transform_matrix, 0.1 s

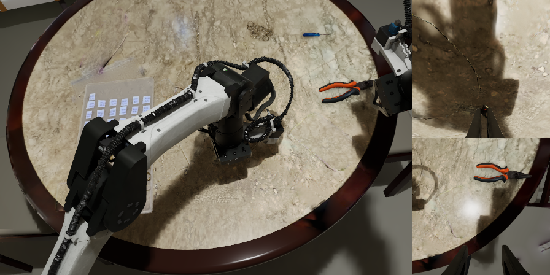R 420 -287 168, 39 14 -91, 34 -94 0, 40. L 364 10 30, -3 1 -100, -95 -31 3, 7. Camera 10 -17 727, 50 10 -86, 5 -99 -9
right matrix: 0.856 0.341 0.388 0.420 0.312 -0.940 0.137 -0.287 0.412 0.004 -0.911 0.168; gripper: 0.040
left matrix: 0.309 -0.951 -0.032 0.364 -0.951 -0.309 0.013 0.010 -0.022 0.027 -0.999 0.030; gripper: 0.007

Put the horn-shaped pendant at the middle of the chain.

left matrix: 0.312 -0.950 -0.015 0.367 -0.950 -0.312 -0.002 0.007 -0.003 0.015 -1.000 0.022; gripper: 0.003
